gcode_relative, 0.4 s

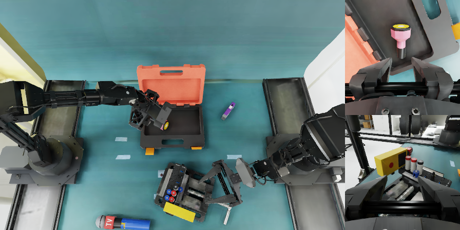R -128 -102 107, -33 94 -11, 94 33 -1, 59. L 163 92 79, 10 -20 -98, -87 46 -18, 40. Camera -202 -7 873, 42 1 -91, 0 -100 -2

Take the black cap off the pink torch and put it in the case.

T1 G91 G1 X0.0 Y0.0 Z0.0 A0.0 B0.0 C0.0 S59.8
T2 G91 G1 X4.2 Y2.7 Z-2.5 A-0.1 B-0.1 C-0.2 S40.8
